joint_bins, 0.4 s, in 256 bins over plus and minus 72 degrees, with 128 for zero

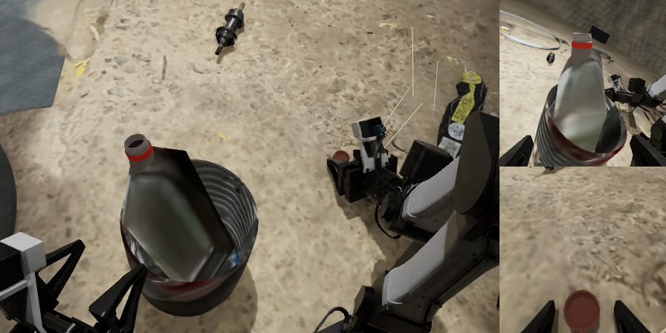R joints -44 99 16 42 -35 -27, 293 -457 21, 85 -2 -53, -2 -100 0, 59. L joints -63 60 19 35 -10 -26, 185 7 221, 60 -80 -11, -70 -58 41, 95. Camera 0 -9 717, 42 -32 -85, -41 -90 14

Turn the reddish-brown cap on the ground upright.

128 128 128 127 128 128 157 128 128 128 128 128 128 255
